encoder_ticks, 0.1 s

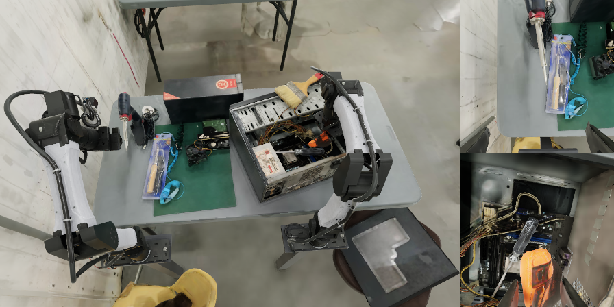R joints -5 96 95 -83 13 59, 313 -374 198, 8 -22 -97, -90 -43 2, 37. L joints 13 77 98 -85 7 12, 268 355 307, 46 -1 -89, -1 -100 0, 92. Camera -187 -2 979, 50 -3 -87, -7 -100 -1
1992,3142,3124,1101,2194,2722,37,2195,2920,3165,1077,2124,2188,92

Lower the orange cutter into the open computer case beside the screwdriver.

2046,3150,3068,1125,2201,2835,0,2195,2920,3165,1077,2124,2188,92
